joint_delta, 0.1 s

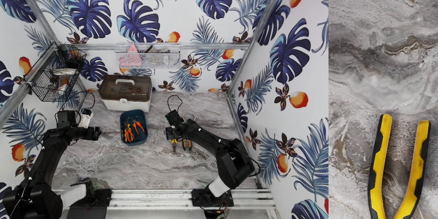R joints 34 91 61 -37 9 23, 317 -126 93, 40 10 -91, 15 -99 -4, 69. L joints 11 66 53 -45 11 17, 295 327 160, 55 -9 -83, -16 -99 0, 83. Camera -119 -64 882, 62 0 -79, 0 -100 0

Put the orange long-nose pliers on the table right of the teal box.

R548548581465475519497 L500500500500500500499
